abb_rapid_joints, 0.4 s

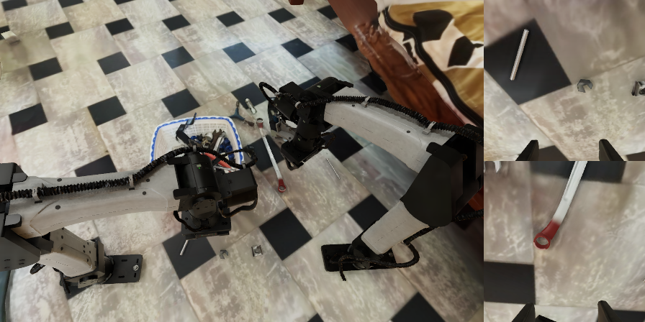R joints 34 97 81 -77 0 -3, 243 -188 137, -4 -2 -100, 59 -81 -1, 46. L joints -75 98 82 -77 6 -79, 59 57 138, -11 1 -99, 7 -100 -2, 45. Camera -80 1 715, 50 -5 -87, -5 -100 3
T_ROB_R: MoveAbsJ [33.6,96.8,81.2,-77.1,-0.4,-2.7], vmax, fine, tool0;
T_ROB_R: g_MoveTo 45.9;
T_ROB_L: MoveAbsJ [-74.9,98.0,82.2,-76.7,6.2,-79.1], vmax, fine, tool0;
T_ROB_L: g_MoveTo 45.1;

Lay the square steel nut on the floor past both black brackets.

T_ROB_R: MoveAbsJ [41.3,91.2,75.6,-75.4,-0.3,-5.5], vmax, fine, tool0;
T_ROB_R: g_MoveTo 46.0;
T_ROB_L: MoveAbsJ [-72.1,84.1,73.0,-79.4,-0.8,-75.3], vmax, fine, tool0;
T_ROB_L: g_MoveTo 46.2;
